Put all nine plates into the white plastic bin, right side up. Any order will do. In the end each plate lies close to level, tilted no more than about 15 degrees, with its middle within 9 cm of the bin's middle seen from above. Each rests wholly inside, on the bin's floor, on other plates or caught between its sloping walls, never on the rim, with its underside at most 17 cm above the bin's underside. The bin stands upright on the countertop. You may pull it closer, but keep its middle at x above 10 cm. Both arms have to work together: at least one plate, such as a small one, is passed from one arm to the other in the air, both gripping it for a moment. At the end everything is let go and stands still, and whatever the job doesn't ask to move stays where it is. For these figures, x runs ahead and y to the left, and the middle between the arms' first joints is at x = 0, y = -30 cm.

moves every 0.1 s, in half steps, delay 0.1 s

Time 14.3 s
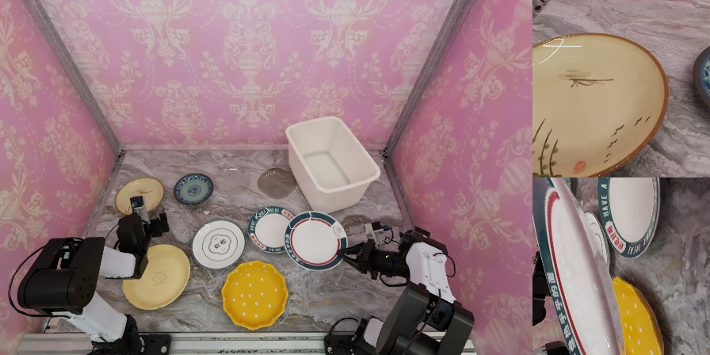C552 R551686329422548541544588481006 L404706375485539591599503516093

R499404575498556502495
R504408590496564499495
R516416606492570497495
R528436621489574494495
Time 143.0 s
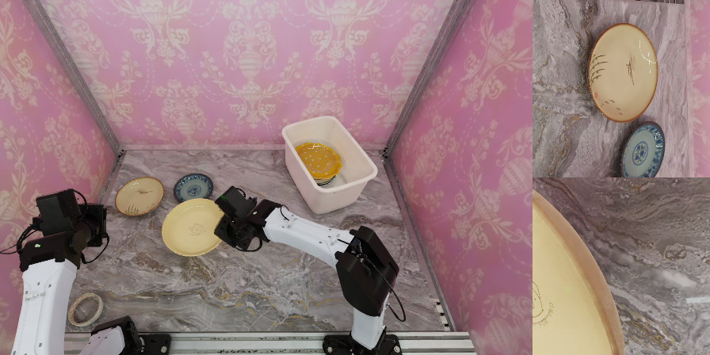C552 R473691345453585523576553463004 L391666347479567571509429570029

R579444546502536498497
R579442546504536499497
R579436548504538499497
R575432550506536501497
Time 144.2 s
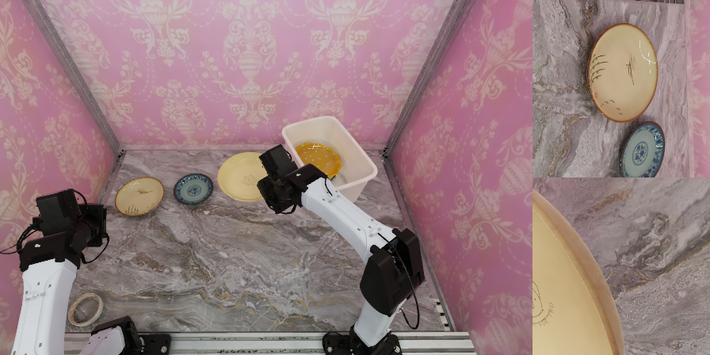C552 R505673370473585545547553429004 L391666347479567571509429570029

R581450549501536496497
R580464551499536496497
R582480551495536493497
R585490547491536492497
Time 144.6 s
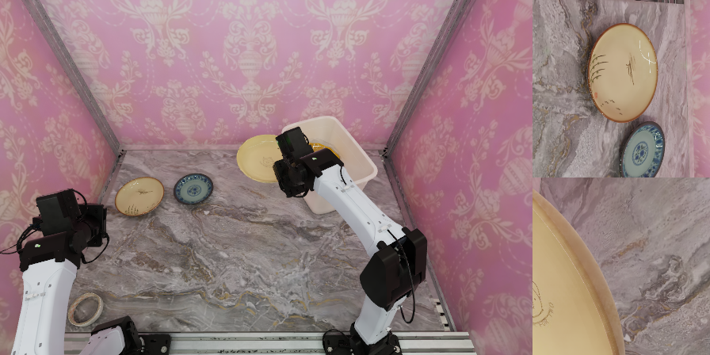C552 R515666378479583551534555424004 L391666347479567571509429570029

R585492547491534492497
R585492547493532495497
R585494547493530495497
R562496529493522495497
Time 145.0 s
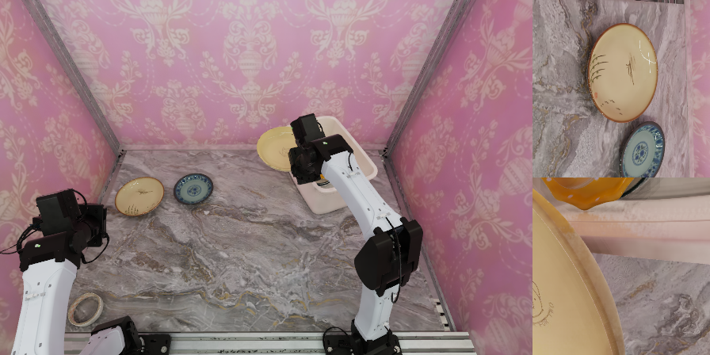C552 R526665387488585551522552418004 L391666347479567571509429570029

R560498531493518493497
R563502533491516492497
R557500532493514495497
R564506538495512495497
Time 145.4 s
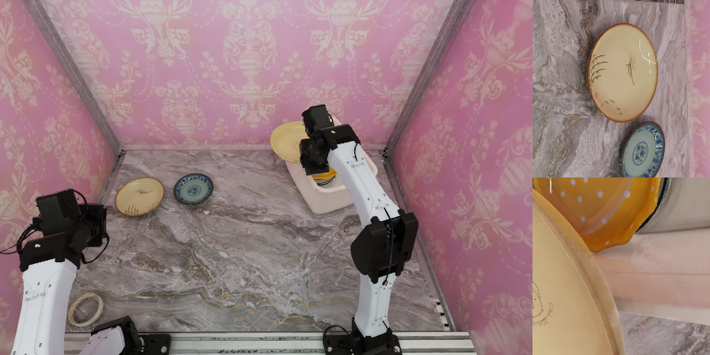C552 R536665396494586550513551415004 L391666347479567571509429570029

R565510536493506495497
R561508543
R563510548498498498497
R556510538
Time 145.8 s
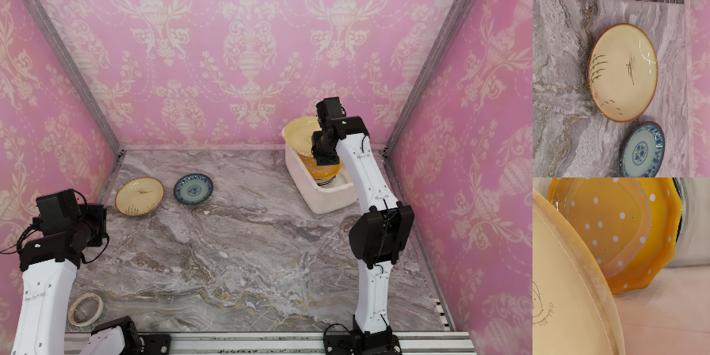C552 R546667404497587550508550414004 L391666347479567571509429570029

R549506535500496498497
R528508527504496499497
R513518517
R505532509
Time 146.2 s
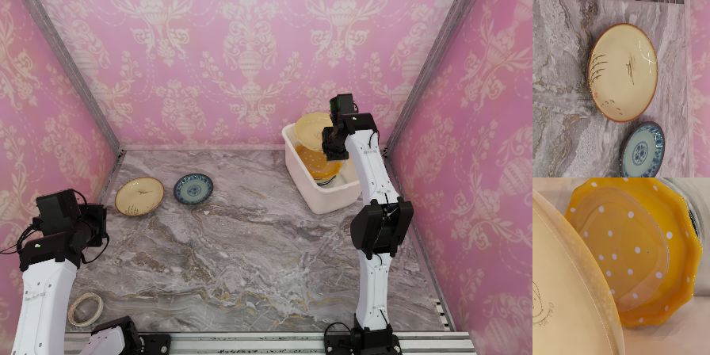C552 R553669409497587550507550414004 L391666347479567571509429570029

R501530508504496499497
R503534509506496499497
R503530509510496500497
R502500511514496498497
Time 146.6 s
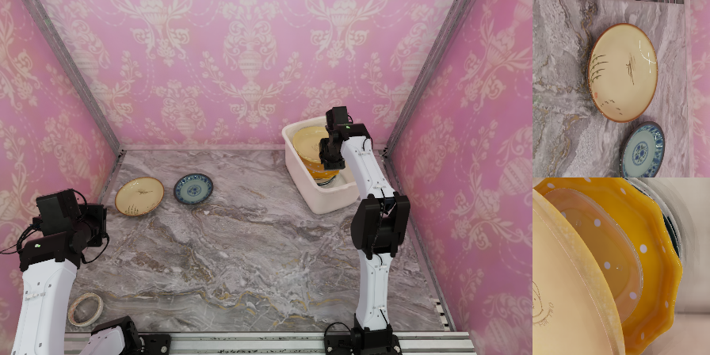C552 R552683408497590544508544411004 L391666347479567571509429570029

R504490511516498499497
R504482511516498499497
R505490505513498498497
R505490505510498500497
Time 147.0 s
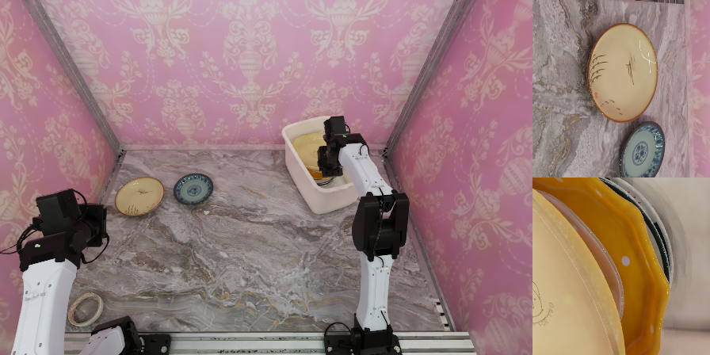C552 R552691408496590544508544411004 L391666347479567571509429570029

R506486503508498499497
R506482501508498499497
R506486499505498497497
R505490497
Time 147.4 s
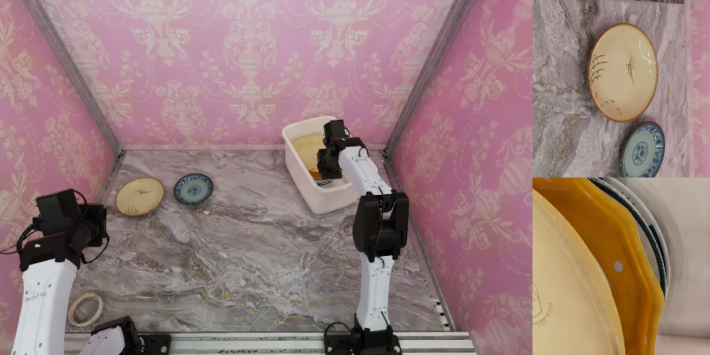C552 R552693408496589545508545411004 L391666347479567571509429570029

R505496495501498496497
R505500493
R506500491
R505500493499498496526
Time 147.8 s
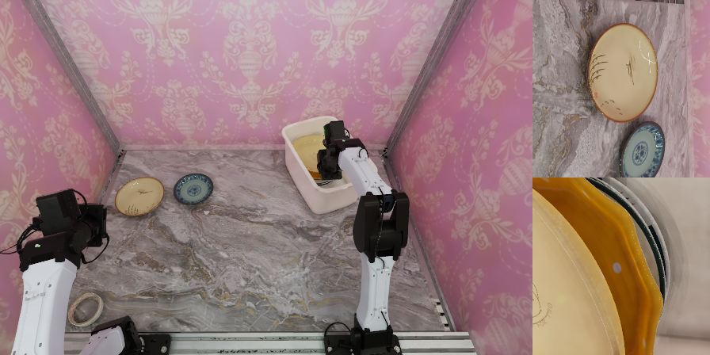C552 R552694408496589545508545411004 L391666347479567571509429570029

R505496493499498496526
R506494491499498496519
R506494491
R506496489
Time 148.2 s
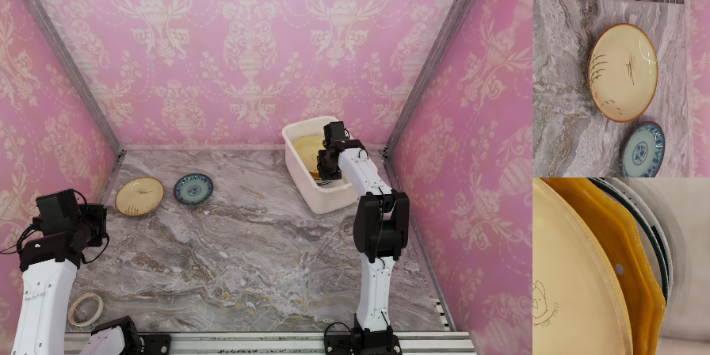C552 R552694408495589546508546412028 L391666347479567571509429570029

R506496489
R506496489
R506496489
R506494491
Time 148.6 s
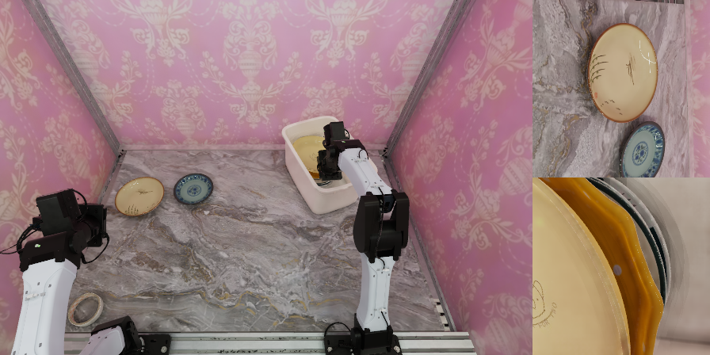C552 R552694408496589545510545411028 L391666347479567571509429570029

R503494494
R503496496
hold
hold
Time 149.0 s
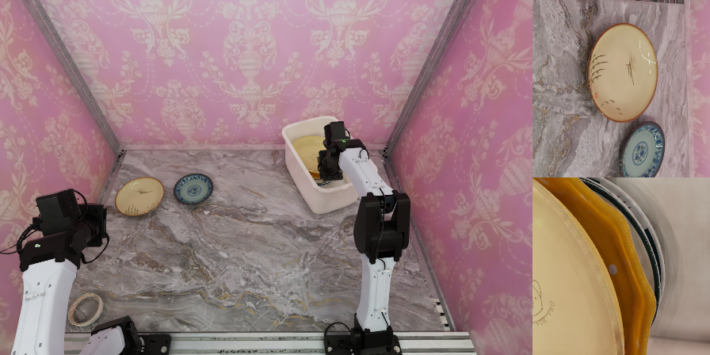C552 R553693407497589545510545411028 L391666347479567571509429570029

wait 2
R501492494
R501486484
R501484474
R500484467498500502500
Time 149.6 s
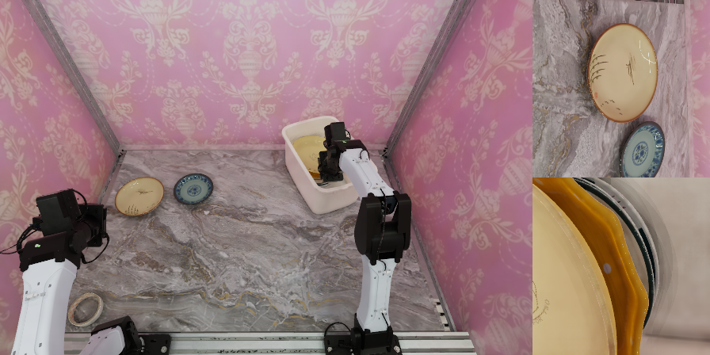C552 R553693405497590544510544411028 L391666347479567571509429570029

R500478476496500501500
R499476484494500501500
R492460486492498501500
R484436489491494503500
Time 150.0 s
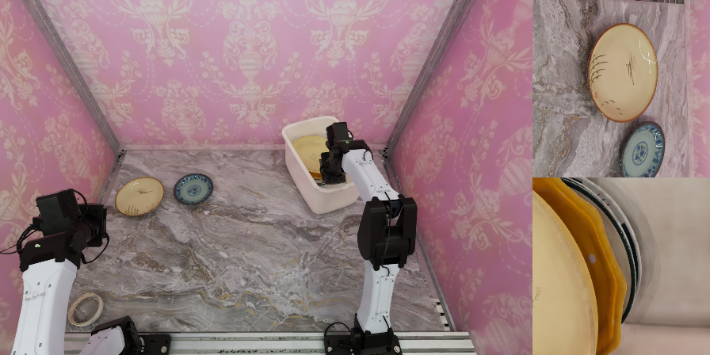C552 R554689401497591542510542410028 L391666347479567571509429570029

R458416495493488503500
R436418495491482505500
R402440501495476507500
R373464504496472510500
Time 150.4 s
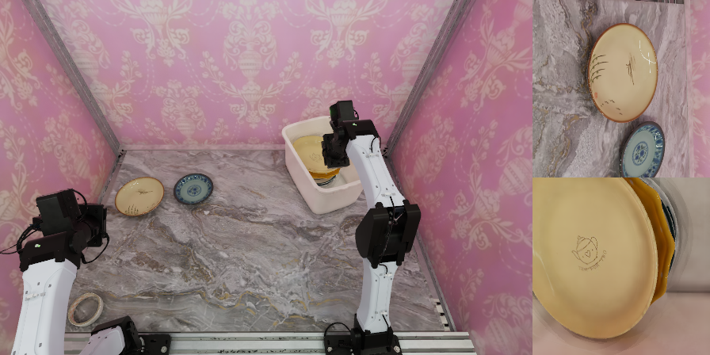C552 R548666404494586550514550415028 L391666347479567571509429570029

R374496502498472510500
R383510506502476511500
R397518508505480509500
R418514516506486509500
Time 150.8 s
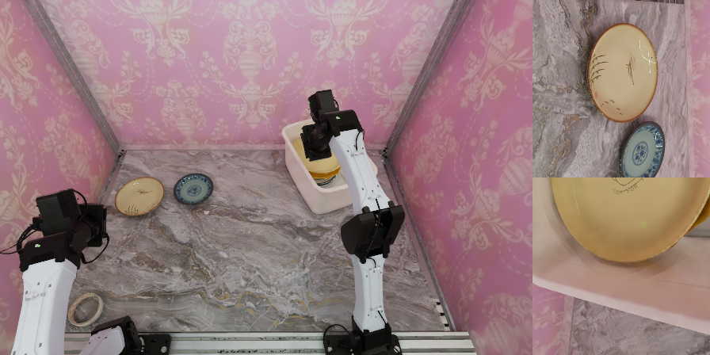C552 R533661403485585551523553418028 L391666347479567571509429570029

R413512519510486512500
R404518516512486512500
R392524512514484513500
R411506509514488513500
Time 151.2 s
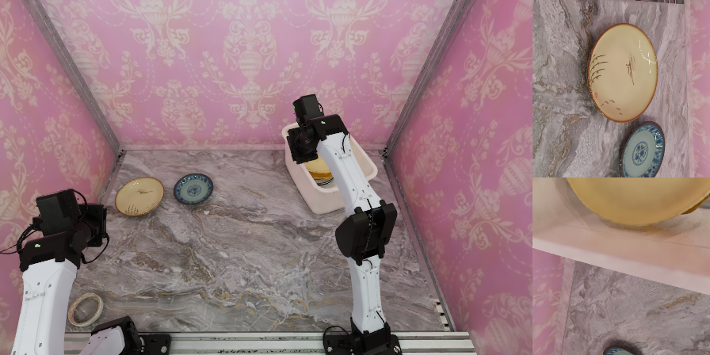C552 R522665403481584551528555421028 L391666347479567571509429570029

R413486509520488516500
R413480509521488518500
R402492503521486518500
R418494506516490515500
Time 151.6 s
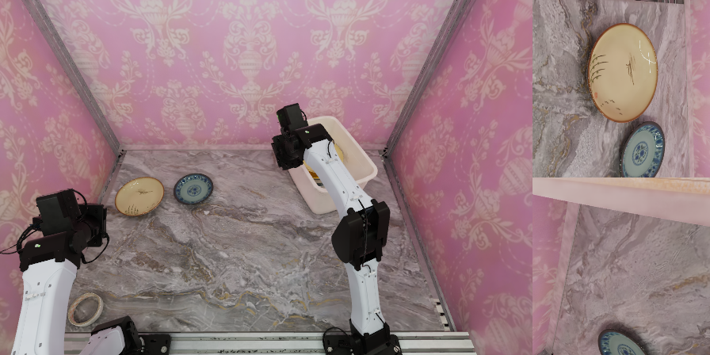C552 R509669402474580554532560427028 L391666347479567571509429570029

R412500503516488515500
R410500504518488515500
R402514501518486515500
R418504502514490515500
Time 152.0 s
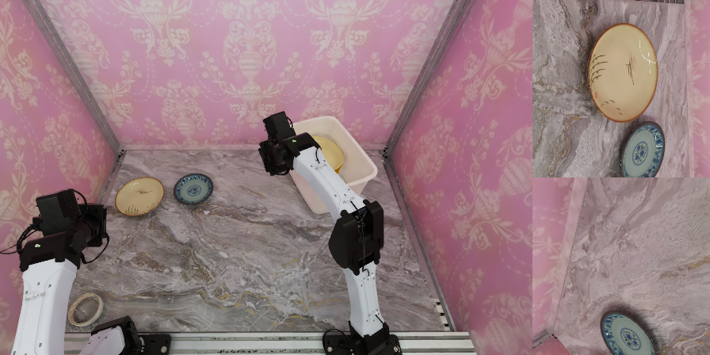C552 R499672401469577555535563431028 L391666347479567571509429570029

R416498504518490515500
R414500505518490515500
R403516499518488515500
R419510500514490513500
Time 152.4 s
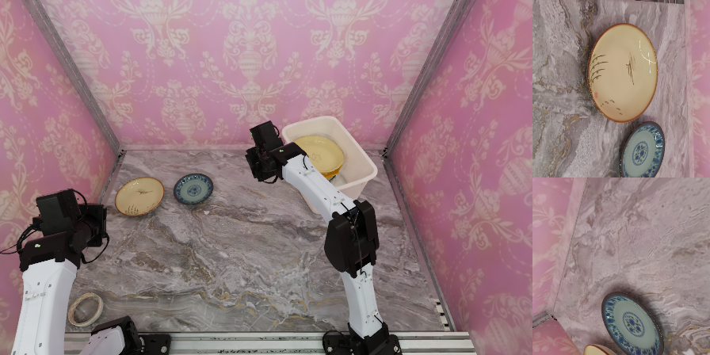C552 R489675399463574557537568437028 L391666347479567571509429570029

R416516502514490513500
R416522506514490513500
R404540501514488513500
R419544500508490510500
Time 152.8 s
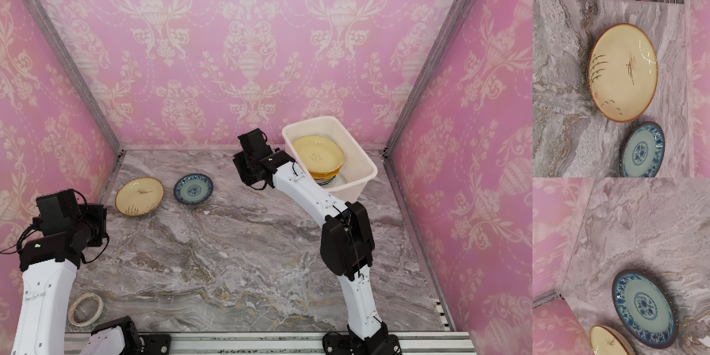C552 R478675397456568559538574444028 L391666347479567571509429570029

R415556499509488508500
R414562501509488508500
R404568501510486510500
R421560500509488508500
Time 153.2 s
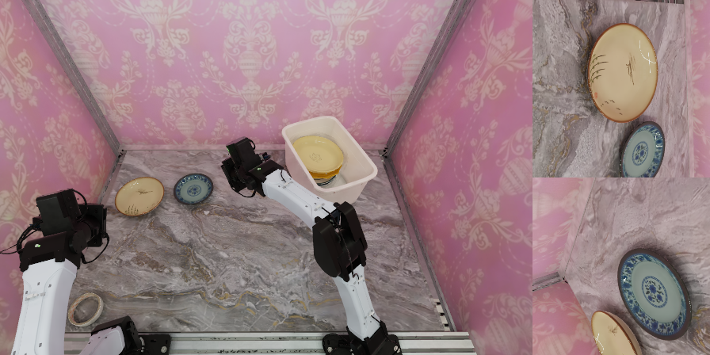C552 R467680395450563560539578450028 L391666347479567571509429570029

R421564498509488508500
R425564497511488508500
R421566498511488508500
R428568495509488506500
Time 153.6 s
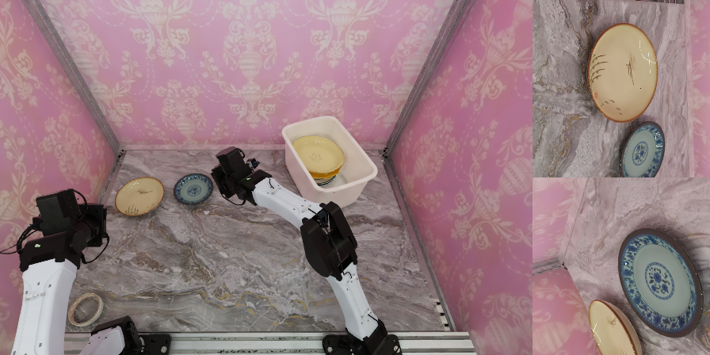C552 R459685394446560559539580454028 L391666347479567571509429570029

R442566496506490503500
R456560496504492501500
R466556498502494500500
R468556494
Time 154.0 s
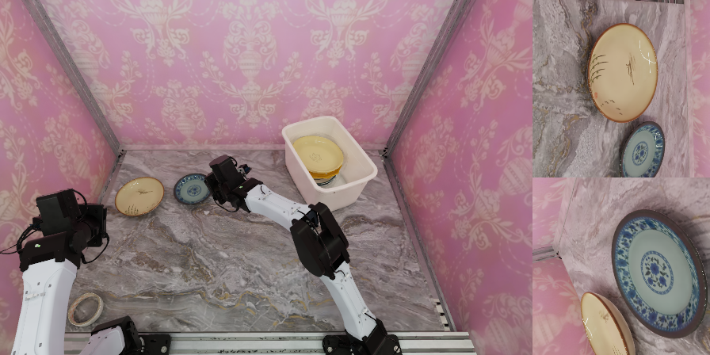C552 R453691393444558559540581457028 L391666347479567571509429570029

R471558493
R471558491
R471558493
R473558493500494498500
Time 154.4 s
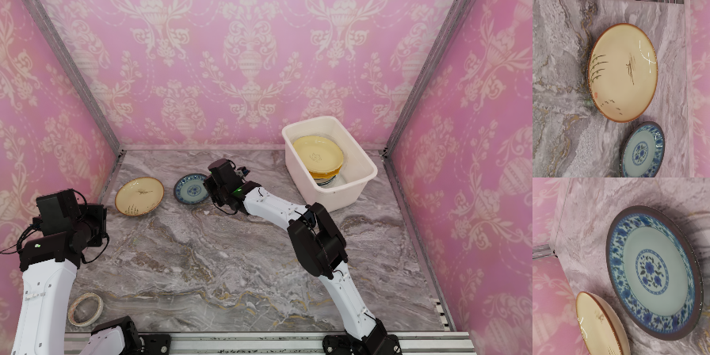C552 R452694393443558558540581458028 L391666347479567571509429570029

R473556493
R475552494
R476546496
R478542496
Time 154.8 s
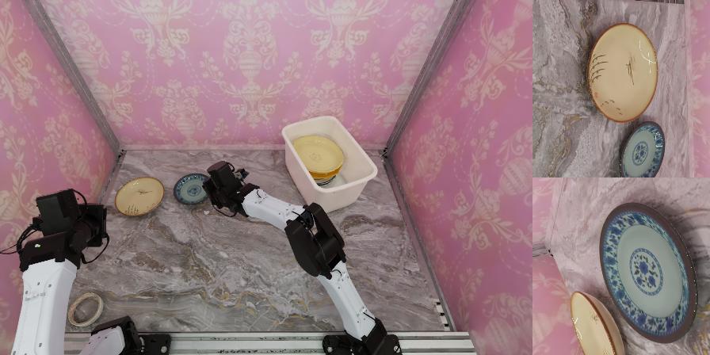C552 R451696392443558558541581458028 L391666347479567571509429570029

R480540497
R480540497
R480540497
R483536495
R487522496
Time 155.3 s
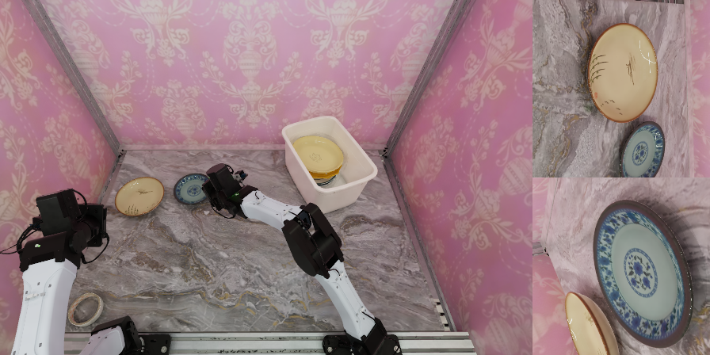C552 R450700392443559558542581458028 L391666347479567571509429570029

R492502499
R496490501
R500492502
R500494500
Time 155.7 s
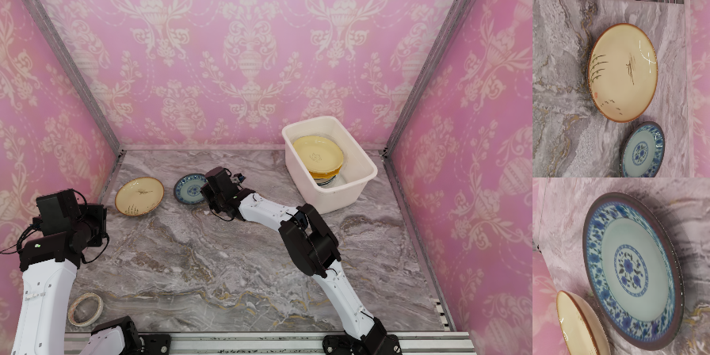C552 R449702392443559557542581459028 L391666347479567571509429570029

R500496500
R502496500
R502496500
R500496500
R500496500
R500496500
R500496500
R502496500
R502496500
R502496500
R502496500
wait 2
R495518505500500502505
R488538508501500504505
R488562510
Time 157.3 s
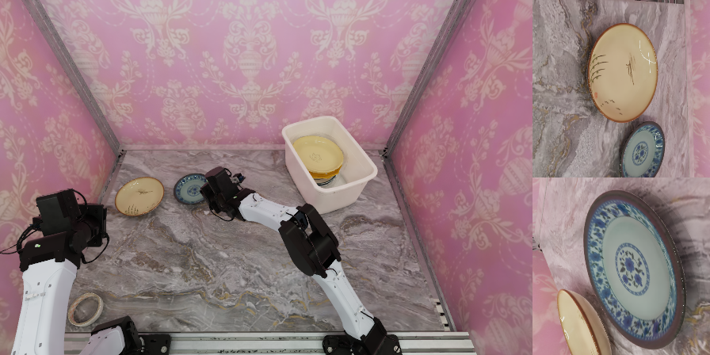C552 R448701392442558557542581460033 L391666347479567571509429570029

R490586508
R495596503496502497500
R498592500
R497570504
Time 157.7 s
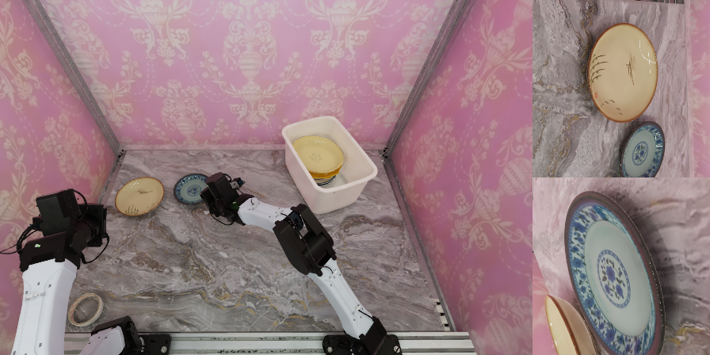C552 R447710393442558557542581460033 L391666347479567571509429570029

R497558508
R494550509498502500500
R494548509
R492538511498502498494
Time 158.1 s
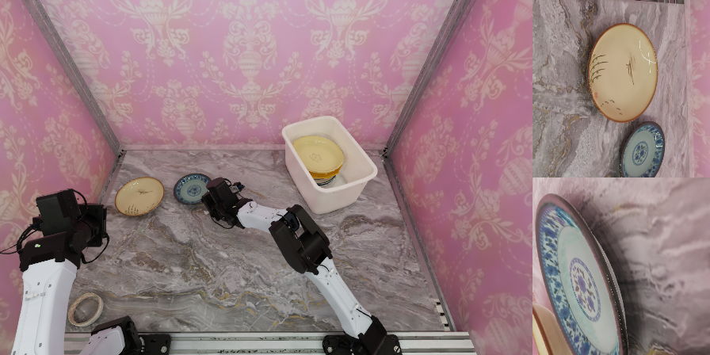C552 R447717393442559556542581459033 L391666347479567571509429570029

R490524512500502500494
R492526511498502500494
R494528509
R494528509
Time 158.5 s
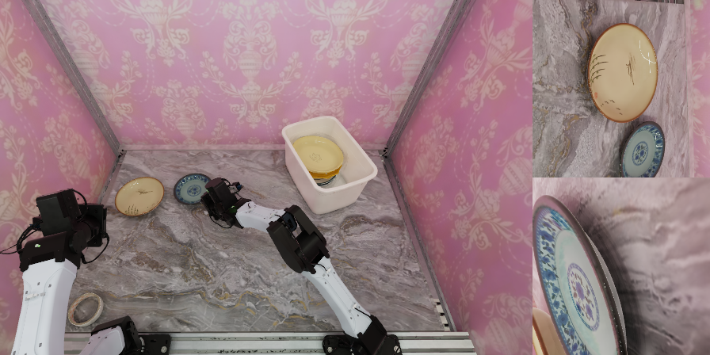C552 R445717395442558557541582460026 L391666347479567571509429570029

R494528509
R495528507496502497495
R495528507495502495495
R497524508496502497495
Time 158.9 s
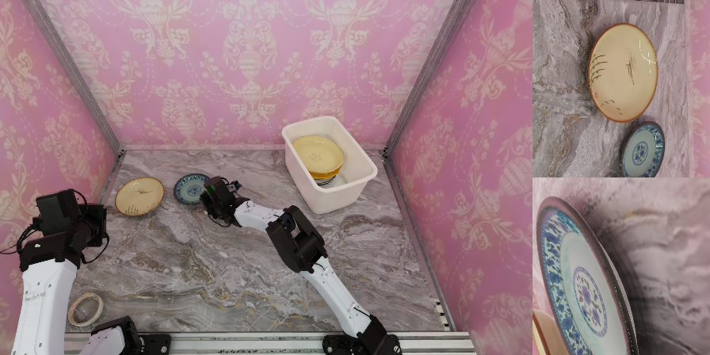C552 R444717396441557557541582460021 L391666347479567571509429570029

R497520508
R499518504
R497518504
R497518504
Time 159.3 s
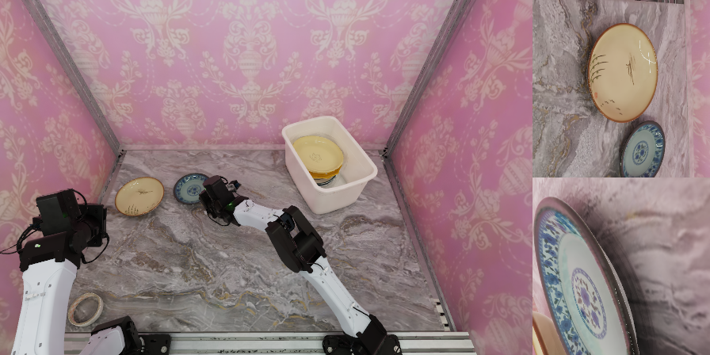C552 R443717396442558557542581459019 L391666347479567571509429570029

R499518506
R499518506
R499518506
R500516502
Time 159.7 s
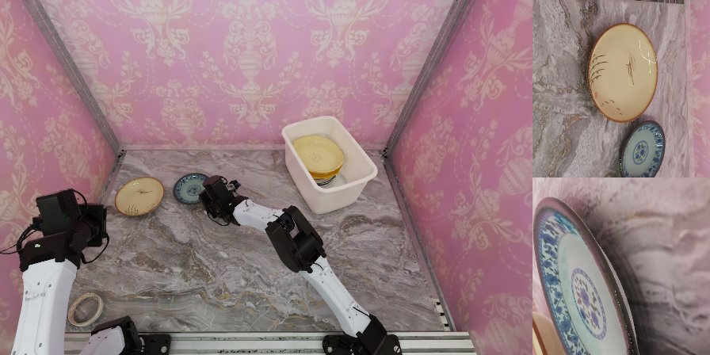C552 R443717397442558557542581459019 L391666347479567571509429570029

R502514502
R502508502
R502504502
hold
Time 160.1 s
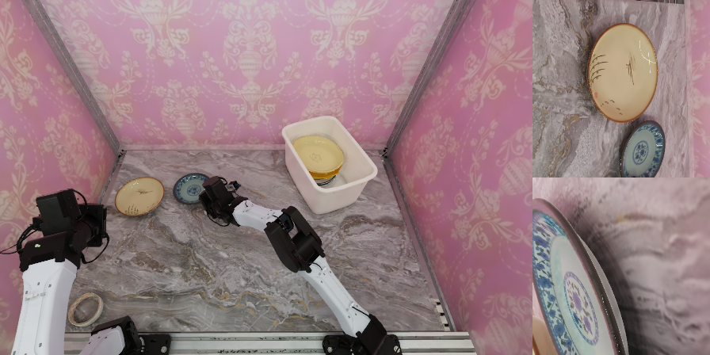C552 R443719397442559557542581459019 L391666347479567571509429570029

hold
hold
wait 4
R500504498
hold
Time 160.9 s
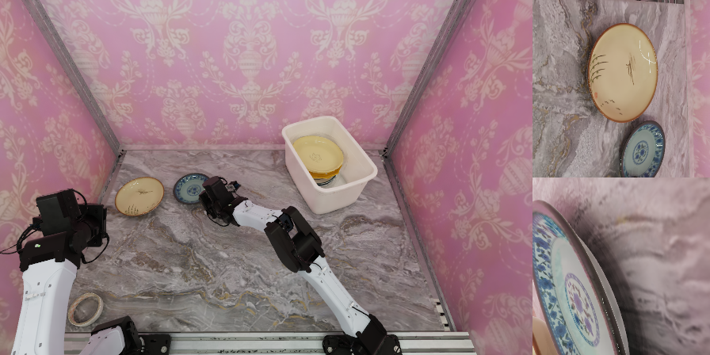C552 R443719397442558557541581459019 L391666347479567571509429570029

hold
R502504498
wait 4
R502504498498500498481
R502504498498500498481
R500500498500498500494
R500502498498498498494
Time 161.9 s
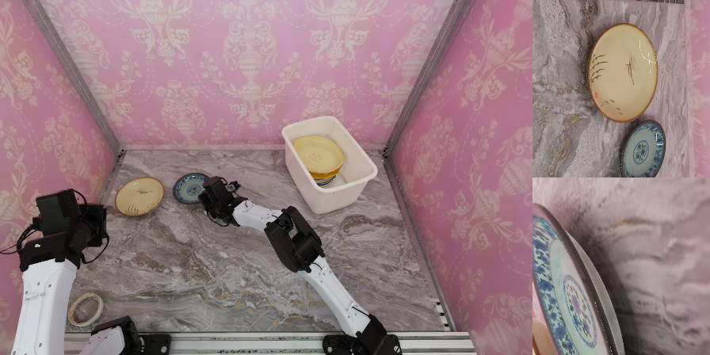C552 R443719397442558557541581459006 L391666347479567571509429570029

R500502498498498498494
R498486498502498500494
R498468498504498503494
R500450498505498505494
R503432496507498507494
R514404500507502507494
R524378504507504507494
R531362509509504508494
R534348516514506513494
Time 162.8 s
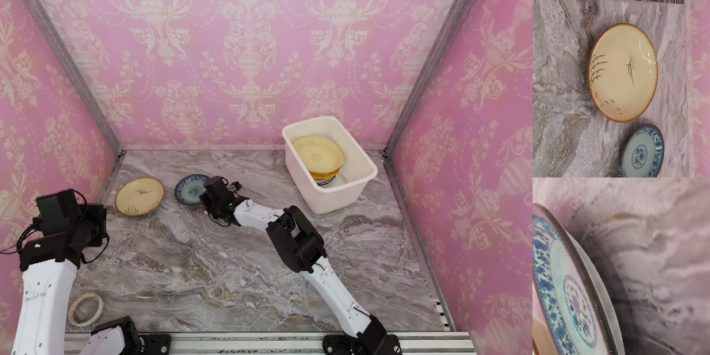C552 R446717395445562555544578456006 L391666347479567571509429570029

R524356523518506515494
R510366526519504518494
R496378522521502518494
R489388516519500518494
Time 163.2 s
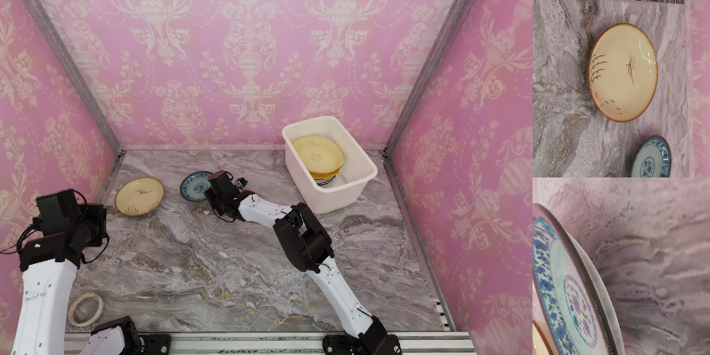C552 R451713396447564556544577454006 L391666347479567571509429570029

R487388516519500518494
R487388516521500518494
R487390516521500518494
R487404516517500517494
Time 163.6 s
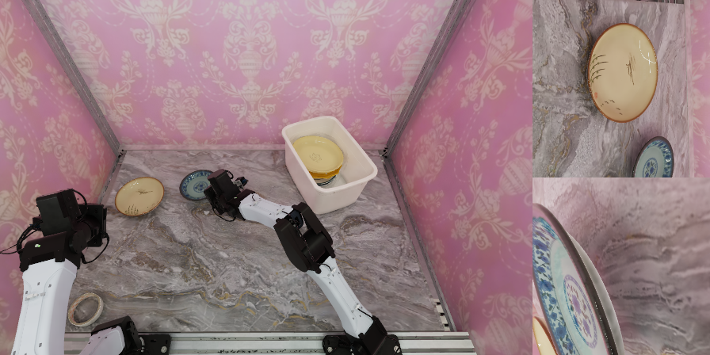C552 R450710396446562557542578455006 L391666347479567571509429570029

R490432512514500513494
R495470507507500507494
R497500504
R500512502
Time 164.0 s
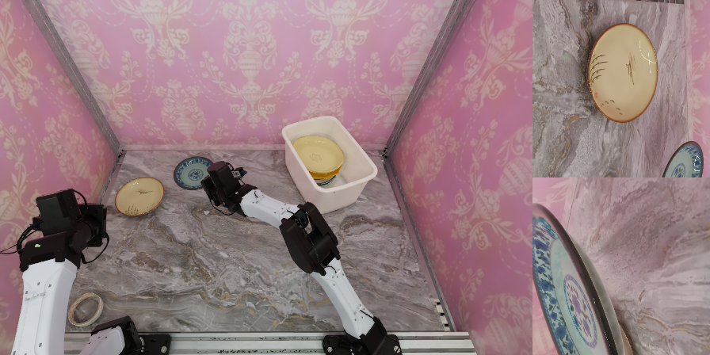C552 R449698398442553561536585461006 L391666347479567571509429570029

R502514500
R500512500
R500512500
R502512500
R500512500
R500512500
R500512500
R500512500
R500512500
R500512500
R500510500
R500510500
R500510500
R498508500
hold
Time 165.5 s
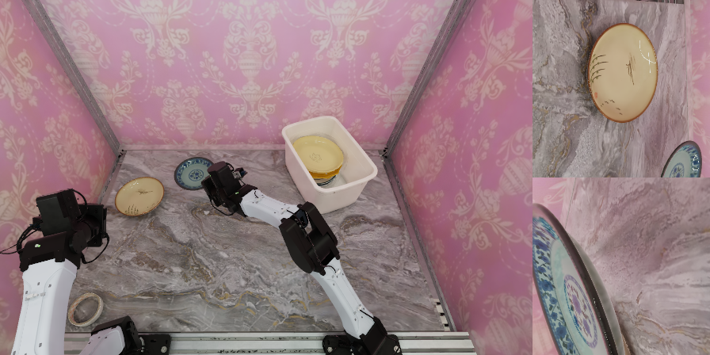C552 R449699398442554561537584461006 L391666347479567571509429570029

hold
R498496500
hold
hold
